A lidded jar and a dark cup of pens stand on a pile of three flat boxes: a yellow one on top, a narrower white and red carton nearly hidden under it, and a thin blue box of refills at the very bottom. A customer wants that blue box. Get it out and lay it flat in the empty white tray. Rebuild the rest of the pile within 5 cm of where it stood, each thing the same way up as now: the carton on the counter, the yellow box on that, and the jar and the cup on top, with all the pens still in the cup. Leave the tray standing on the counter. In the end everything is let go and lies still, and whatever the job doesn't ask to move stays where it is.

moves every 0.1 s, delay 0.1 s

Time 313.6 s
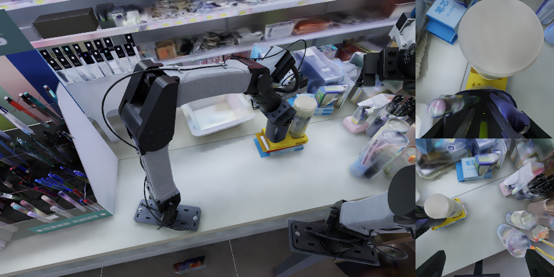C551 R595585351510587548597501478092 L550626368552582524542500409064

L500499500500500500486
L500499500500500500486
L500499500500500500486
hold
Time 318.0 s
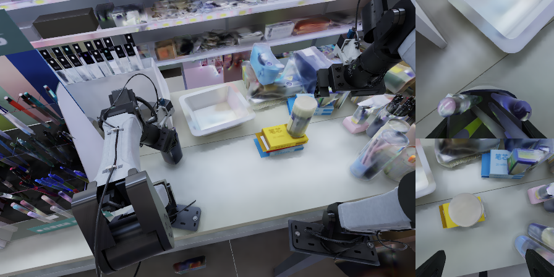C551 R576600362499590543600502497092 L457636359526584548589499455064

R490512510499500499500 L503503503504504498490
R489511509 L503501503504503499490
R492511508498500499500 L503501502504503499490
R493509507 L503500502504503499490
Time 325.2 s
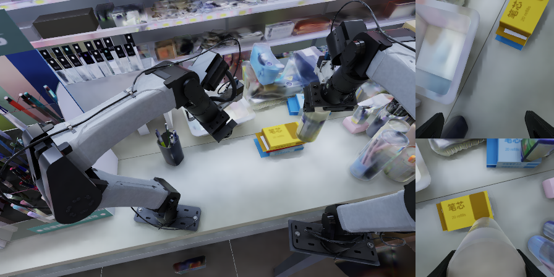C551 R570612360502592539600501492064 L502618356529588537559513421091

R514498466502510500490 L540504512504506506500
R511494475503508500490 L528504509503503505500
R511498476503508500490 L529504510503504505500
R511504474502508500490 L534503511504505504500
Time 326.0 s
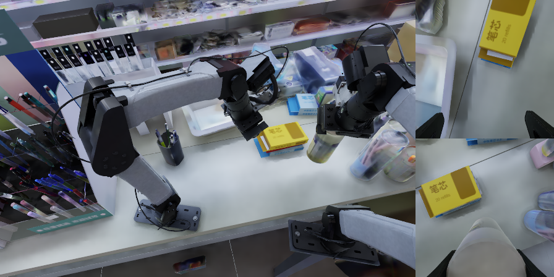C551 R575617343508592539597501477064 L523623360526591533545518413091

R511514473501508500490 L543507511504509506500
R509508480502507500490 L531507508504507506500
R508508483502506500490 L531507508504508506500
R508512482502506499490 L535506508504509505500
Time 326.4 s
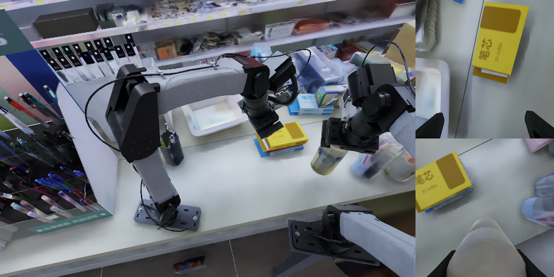C551 R578622335510592537596501471064 L535626362525591531538521410091

R509515478502507499490 L543508509504510506500
R507508486503506499490 L529509505503508506500
R506509492503504499490 L527511504503508507500
R505511495503503499490 L527509504503508507500
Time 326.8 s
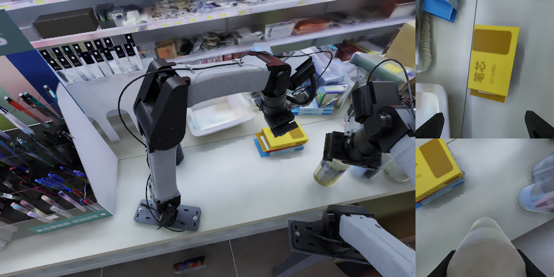C551 R579627330512592538594501467064 L546628364525592530529522407091

R505515494502503500490 L531510505503508506500
R504511496502503500490 L526513503503507506500
R503506499503502499490 L518514502503506505500
R502504500 L513514501503505505500
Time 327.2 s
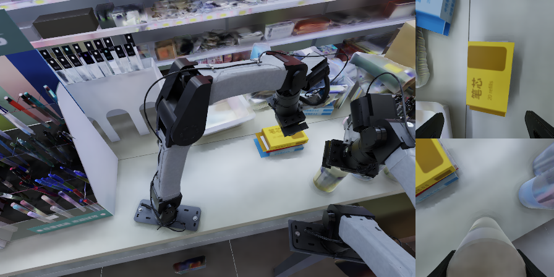C551 R580633328513592537594501465064 L554631365524593529523523405091

R502502501503501499490 L510513501503504504500
R502500501 L510512502503503503500
R502499501 L510511502503503503500
R502499501 L510511502503503503500
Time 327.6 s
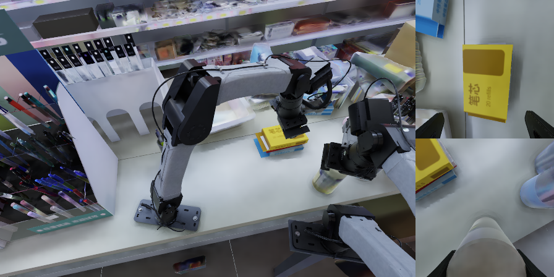C551 R580635327513592537594501465064 L556634366522593528520524405091

R502499502 L511512501503503502500
R502499502 L510511501504502502500
R502498501 L508509500503502502500
R501498500 L505508500503502503500
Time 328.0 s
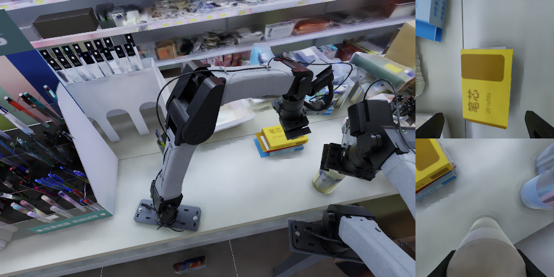C551 R580635328513592538594501465064 L557635366523593528519524405091

R501498500 L505507500503502503500
R502498500 L505507500503501503500
R502498500 L505506500503501502500
R501498501 L505506500503501502500
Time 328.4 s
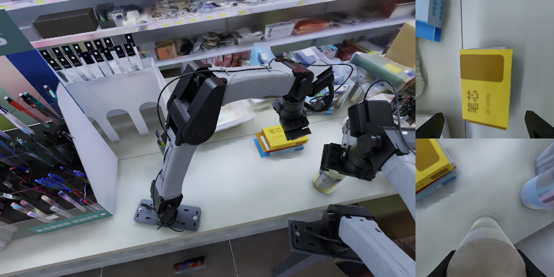C551 R580635328513591539593501464064 L558636366522593528518525405091

R501498501 L504504500
R501498501 L502502501
L501500502
L501499501
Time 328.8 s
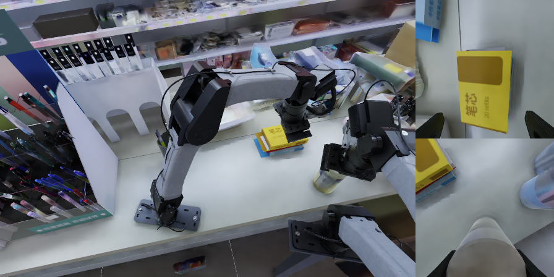C551 R580635328514591539593501464064 L558638366521593530517527405091

hold
hold
hold
L500502500
L501505501
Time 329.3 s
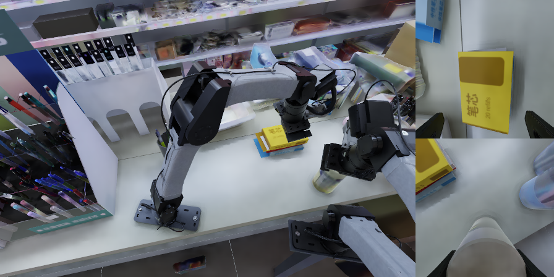C551 R580635328514591539593501464064 L559637366521593531517527405091

L500509501499501500500
L498512500
L496516500498502502500
L493517499497501503500
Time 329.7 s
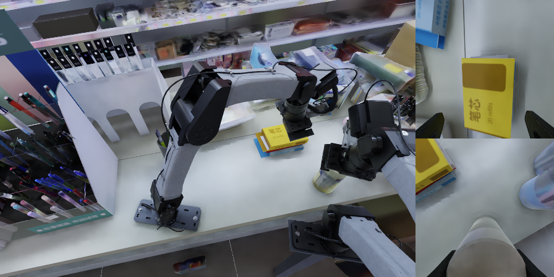C551 R580635328514591539593501464064 L561637367525591533517529406091

L491520497497501504500
L491521497496500504500
L491523497496500504500
L491523497496500504500
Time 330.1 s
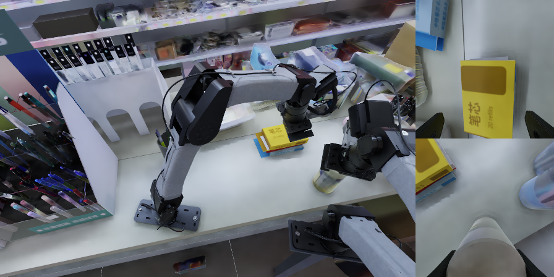C551 R580635328514591539593501464064 L561639368525591532516529406091

L490523497496500504500
L490521497497500503500
L491521496497500503500
L490521496496500504500
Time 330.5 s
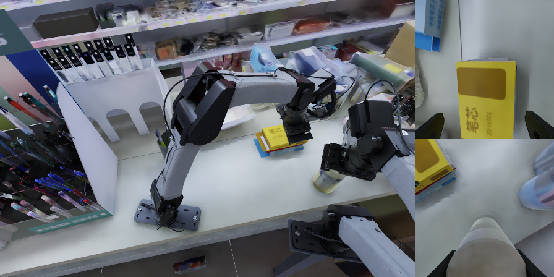C551 R580635328514591539593501464064 L561642368525591532516529406091

L490519496496500503500
L491521497496500503500
L490522496496500503500
L490521497497500504500
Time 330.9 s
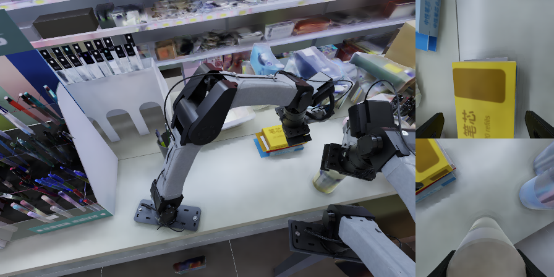C551 R580635328514591539593501464064 L562644368525591533516529406091

L489519498496499504500
L489516501496499504500
L489515503496499503500
L489513506497499503500
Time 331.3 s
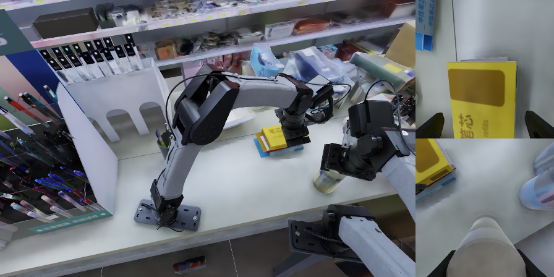C551 R580635328514591539593501464064 L561646368524592532515529406091

L489511509497499502500
L490510507497499502500
L491510506494500501500
L493511504490500500500
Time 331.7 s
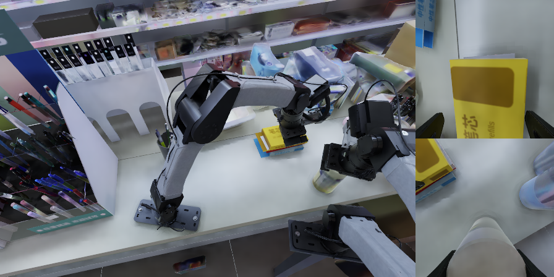C551 R580635328514591539593501464064 L560647370522592532515529405091

L494512504485500499500
L495512503481499498500
L496509502485499498500
L496509500484500497500
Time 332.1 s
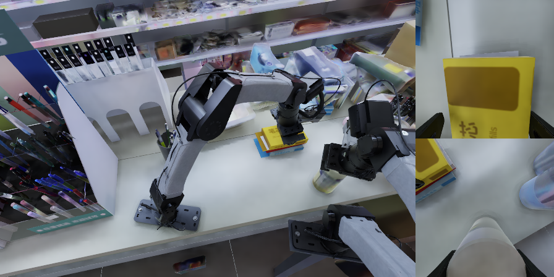C551 R580635328514591539593501464064 L559650371523595519516516402091

L496509499482500496500
L497508498485500497500
L497506498489500497500
L498503497493500499500
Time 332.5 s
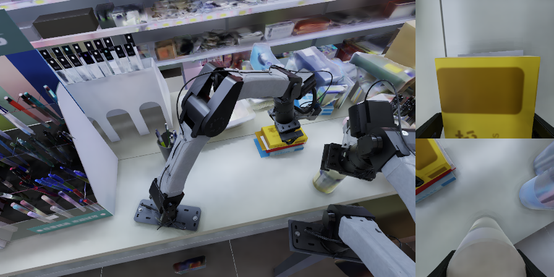C551 R580635328514591539593501464064 L559652372525596508516504401091

L497502497495500499500
L496502499496500500500
L495503499496500500500
L495503499496499500500
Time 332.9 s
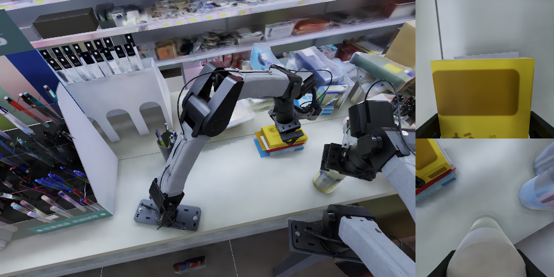C551 R580635328514591539593501464064 L559652371526596506515502401091

L497502499
L498502498
L499502498
hold
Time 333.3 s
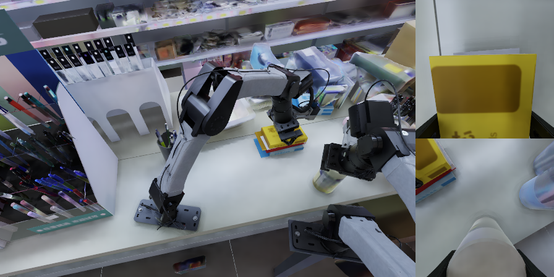C551 R580635328514591539593501464064 L559652371526596504516499401091

hold
hold
L499501500500500501479
L499501500500500501479
L500501500501500500486
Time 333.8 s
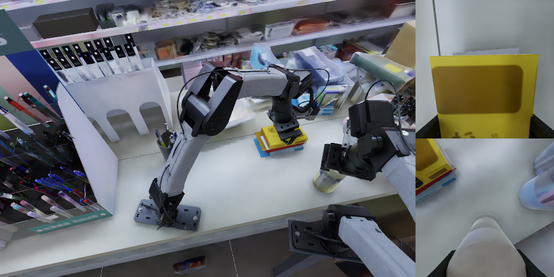C551 R580635328514591539593501464064 L559652371526596503516499401085

L500500501501500500487
L499500500500500501487
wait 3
L500487501
L500474501
L493468494502498498490
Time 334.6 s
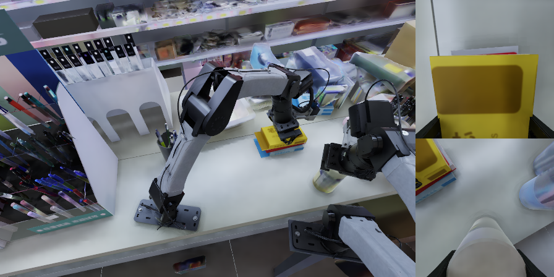C551 R580635328514591539593501464064 L557651370523597501516497401084

L487467487503496496490
L479464480503495496490
L476465476504494495490
L475471473505494494490
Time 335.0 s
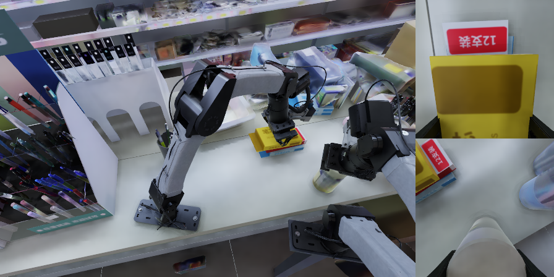C551 R580635328514591539593501464064 L550647365521598502520497402084

L472482468504493495490
L479487474503495496490
L479489476502494496490
L478491475503494496490
